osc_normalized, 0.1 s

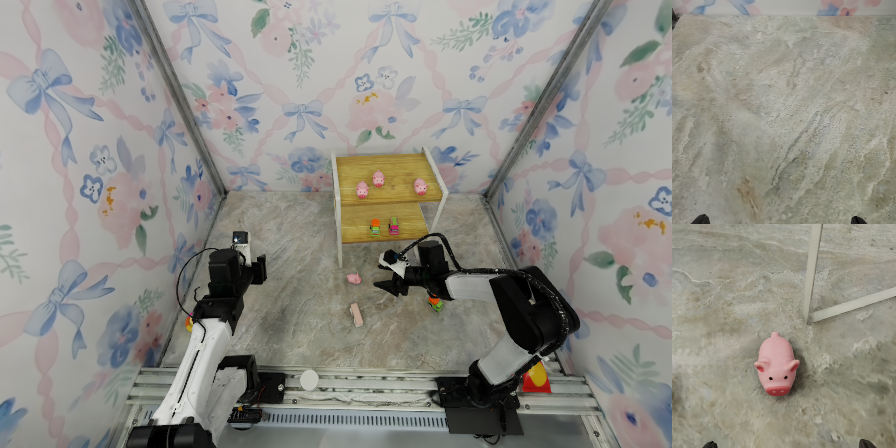R 310 -67 69, 26 84 -49, 96 -29 1, 64. L 301 316 181, 87 0 -50, 0 -100 0, 62. Camera -127 61 869, 63 2 -78, 2 -100 -1

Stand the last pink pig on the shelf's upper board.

[0.000, 0.000, 0.000, 0.007, 0.001, -0.001, -0.41, 0.000, 0.000, 0.000, 0.000, 0.000, 0.000, -0.38]
